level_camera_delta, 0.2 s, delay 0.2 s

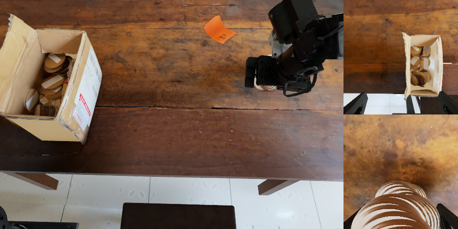R 230 484 343, 0 94 33, 99 4 -11, 93. L -331 190 268, 0 89 46, 100 1 -2, 95. Camera 503, -1 88 47, 100 1 0

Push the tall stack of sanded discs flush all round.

R505496505501544495501 L500500500
